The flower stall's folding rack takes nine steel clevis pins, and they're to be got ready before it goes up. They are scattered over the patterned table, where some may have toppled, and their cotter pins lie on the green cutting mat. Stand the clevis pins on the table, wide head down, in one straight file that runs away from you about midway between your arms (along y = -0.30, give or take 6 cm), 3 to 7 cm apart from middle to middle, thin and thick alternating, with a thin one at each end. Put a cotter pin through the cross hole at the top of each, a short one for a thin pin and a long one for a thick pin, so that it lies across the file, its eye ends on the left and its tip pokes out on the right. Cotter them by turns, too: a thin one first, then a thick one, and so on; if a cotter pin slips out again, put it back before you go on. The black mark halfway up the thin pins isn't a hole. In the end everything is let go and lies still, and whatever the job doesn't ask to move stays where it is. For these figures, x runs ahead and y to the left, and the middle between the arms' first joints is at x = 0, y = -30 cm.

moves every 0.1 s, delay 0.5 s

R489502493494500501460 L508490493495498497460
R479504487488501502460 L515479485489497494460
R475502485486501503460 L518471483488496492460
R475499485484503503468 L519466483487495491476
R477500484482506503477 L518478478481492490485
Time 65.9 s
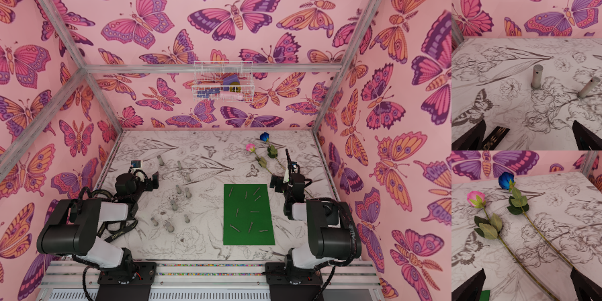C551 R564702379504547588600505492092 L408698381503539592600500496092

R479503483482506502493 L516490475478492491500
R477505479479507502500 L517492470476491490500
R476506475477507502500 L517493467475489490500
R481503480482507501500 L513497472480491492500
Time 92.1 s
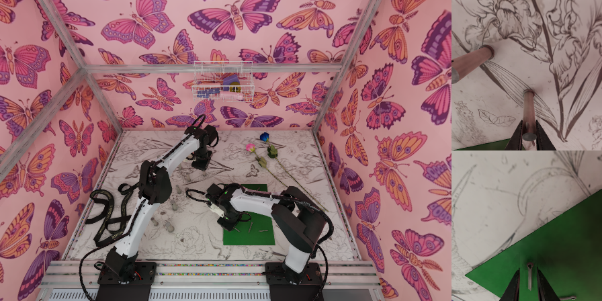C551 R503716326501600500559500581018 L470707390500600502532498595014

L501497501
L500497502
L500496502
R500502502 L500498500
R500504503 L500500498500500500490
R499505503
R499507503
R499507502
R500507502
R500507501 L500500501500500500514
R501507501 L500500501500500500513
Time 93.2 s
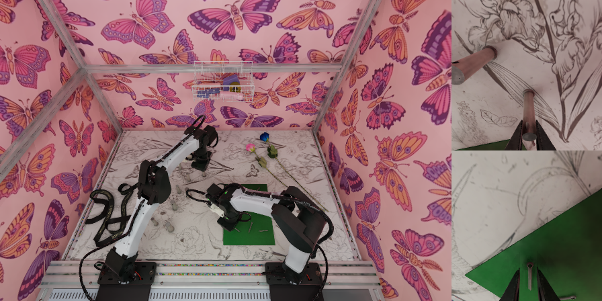C551 R503716327501600499559500581018 L470707389500600502532498595014

R501507501 L501500501500500500512
R501507501
R501507500
R502506499
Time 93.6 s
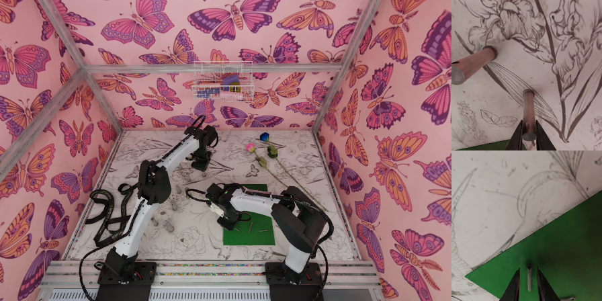C551 R502716327500600500559500581018 L470707389500600502532498595014

R502504499 L500488500502500498500
R502502499 L500474501505500497500
R502502498 L501462502508500495500
R502503498 L501450500509503495500
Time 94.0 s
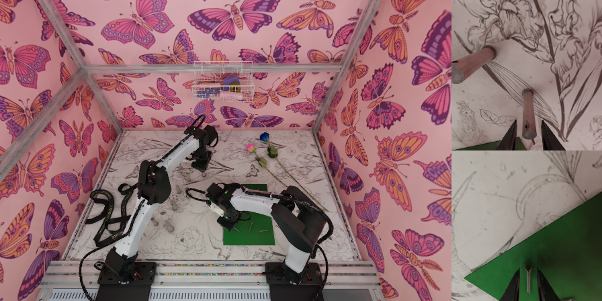C551 R502717327500600500559500581018 L470707390501600503532497595026

R502504498 L499446497509506495500
R502505498 L498452495508507496500
R502506498 L494459489505514499509
R502506498 L491463484503520502509
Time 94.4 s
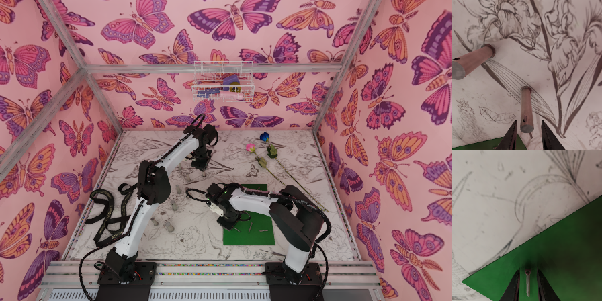C551 R502718328500600500559500581018 L471703390502600506532494595026

R501505499 L489470480501525504505
R501503499 L488475478500528505500
R501503499 L487480478499529505500
R501503499 L487486476498530506500
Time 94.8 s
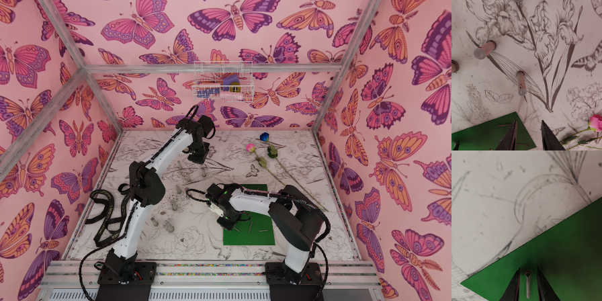C551 R502719328500600500559500581018 L470688390507599514536484592030

R501503499 L487493477498530506500
R501503499 L488497477497530505500
R501503499 L488498478498530505500
R501503499 L489497480498530504500
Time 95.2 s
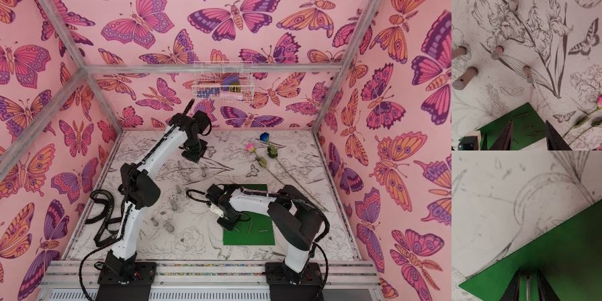C551 R502719327500600500559500581018 L467679384507599513557485581034

R501503499 L490497480499530503500
R501503499 L490498482499530502500
R501503499 L490499481499531502500
R501503499 L491499483499531501500
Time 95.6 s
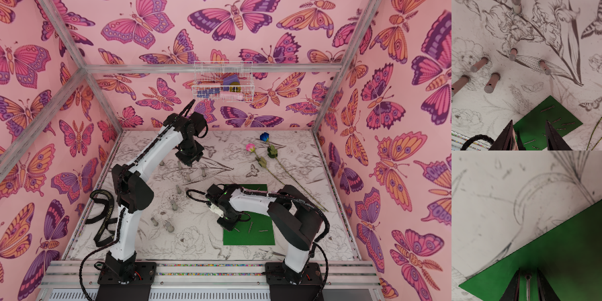C551 R502719327500600500559500581018 L463678377504600507577493563034

R501503499 L491503483499531501500
R501503499 L492507483499531501500
R501503499 L494521487500526500500
R501503499 L497531492501521499500
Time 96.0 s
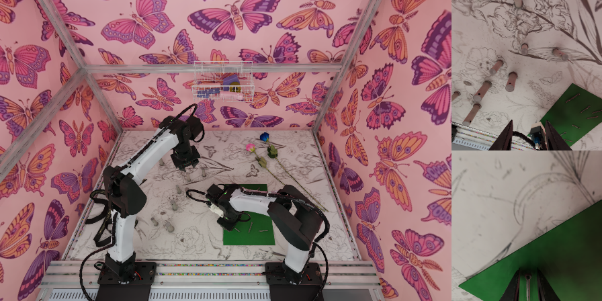C551 R502719327500600500559500581018 L459678370501600503592498540034

R501503499 L500535498502516498500
R501503499 L504532505503511497500
R501503499 L506527509505507496500
R501503499 L506521510505504496500
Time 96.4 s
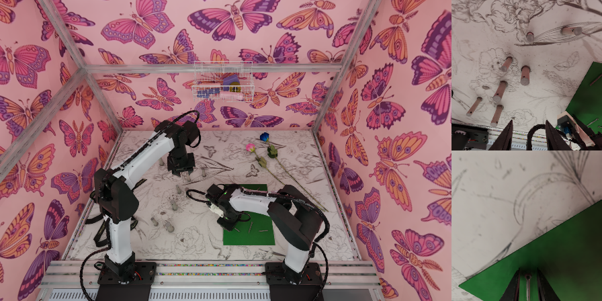C551 R502719327500600500559500581018 L455680363499600498599502513034

R501503499 L505518508505502497500
R501503499 L505514507504501497500
R501503499 L504513506503501498500
R501503499 L503511505503501498500
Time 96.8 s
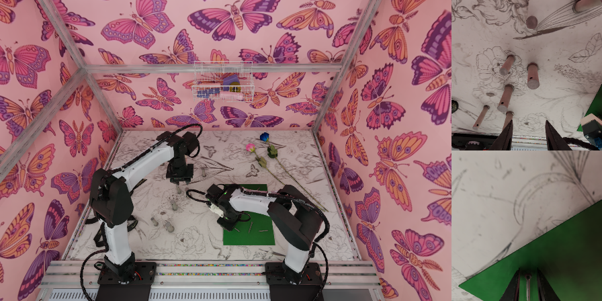C551 R502719327500600500559500581018 L453691360497600496600503501034

R501503499 L503512504502501498500
R501503499 L502513503
R501503499 L502513503
R501503499 L502511502
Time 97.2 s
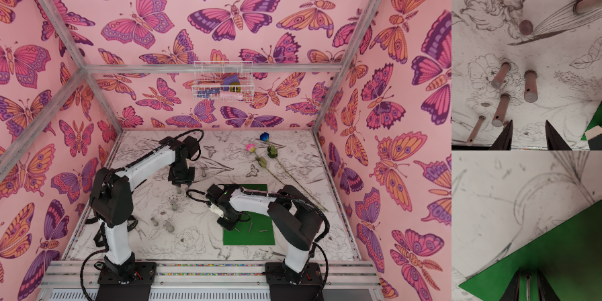C551 R502719327500600500559500581018 L454695361498600498600502500034

R501503499 L501509502
R501503499 L501507502
R501503499 L501506502
R501503499 L501506501
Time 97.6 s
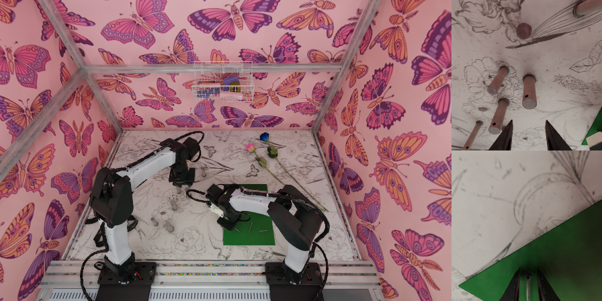C551 R502719327500600500559500581018 L454697362499600499600501500034

R501503499 L501506501
R501503499 L500505500
R501503499 L500503501
R501503499 L500502501
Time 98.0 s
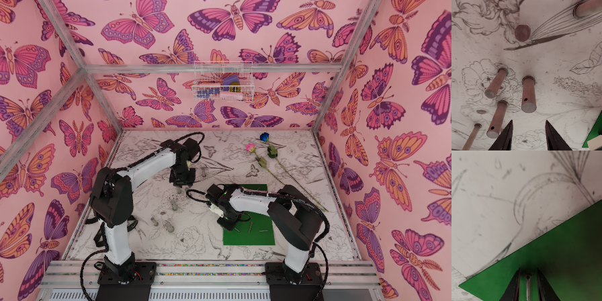C551 R502719327500600500559500581018 L454698362499600500600501500034

R501503499
R501503499
R501503499
R501503499
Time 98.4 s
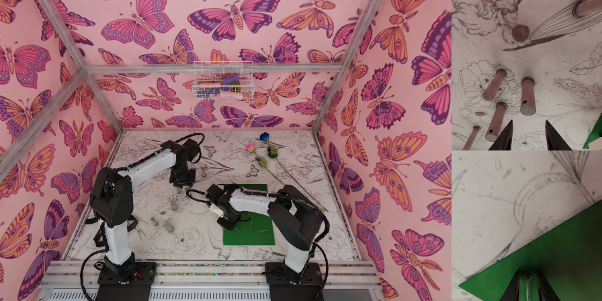C551 R502719327500600500559500581018 L454700362500600500600500499034

R501504499 L499509499500496501500
R501504499 L498518498500492501500
R501504499 L499522499500492501500
R501504499 L500520501501494500500
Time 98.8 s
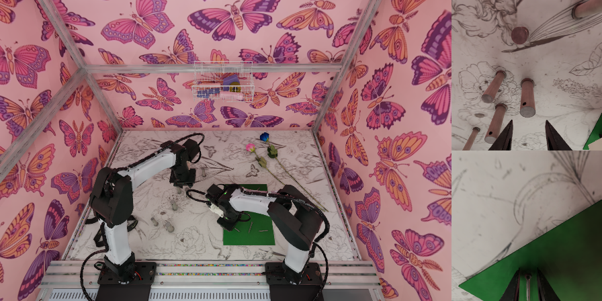C551 R502719327500600500559500581018 L455700362500600500600500499034

R501504499 L503513505502496499500
R501504499 L502509504501497500500
R501504499 L502505503
R501504499 L501504502
R501504499 L500504501
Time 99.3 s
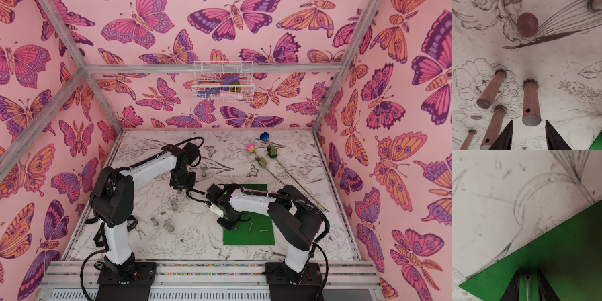C551 R502719327500600500559500581018 L454705361500600499600500503034

R501504499 L500504501
R501504499 L500504501
R501504499 L501503501
R501504499500500499482 L501501501500499500466
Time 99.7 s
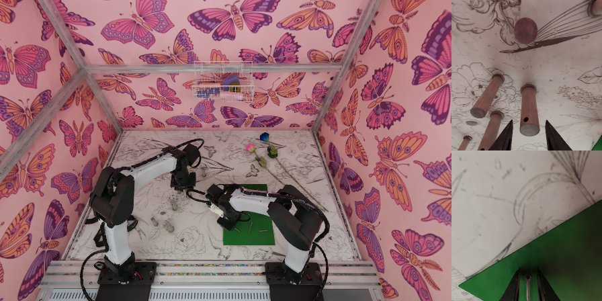C551 R502719327500600500559500581018 L454706361501600501600499504034

R501504499500500499482 L501499501501500500466
R502504498499500499494 L501498502501500500482
R502504498499500499495 L501498501501500500481
R502504497499500499495 L500498501501500500481
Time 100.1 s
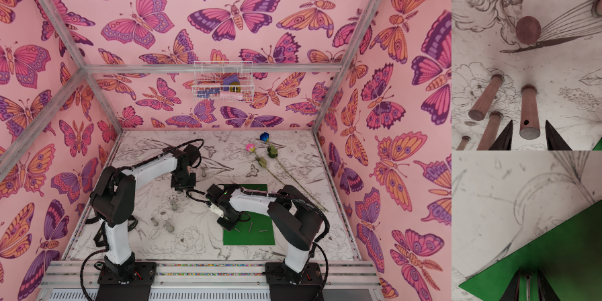C551 R502719327500600500559500581018 L454707361500600499600500506034

R502504498499500499495 L500498501
R502482500500501500495 L501481501501501499490
R501459501500502502495 L503464500502501498490
R499446507501505506495 L508462498505502496490
R494434515503507511495 L511467494507503493490
R492432518504509515495 L513474488509503491490
R494449510502507511495 L511481489507503492490
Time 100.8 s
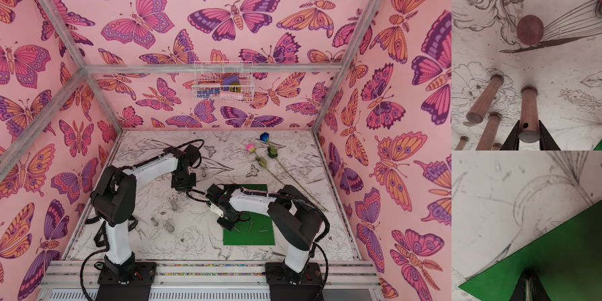C551 R502719328500600500559500581006 L454707361500600499600500507020

R495453508500507512495 L514484491508503491490
R494451510500509514495 L518485495510503489490
R492446514501510516495 L520485494511503488490
R489444521503512521495 L525480494514504486490
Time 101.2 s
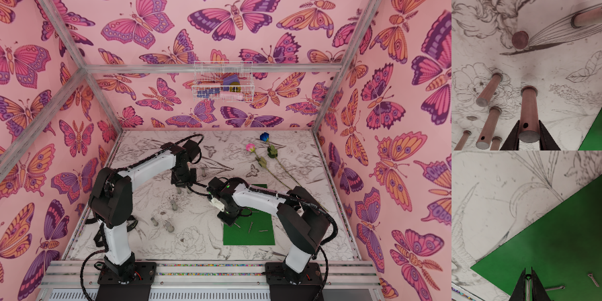C551 R502707332494600502563502578006 L456699362503600505600496505020

R486447522503513524495 L529477495517504484490
R486455524501514526495 L532476496519505482490
R482458527502514528495 L534475496520505481490
R479459530502514530495 L535474499521505480490
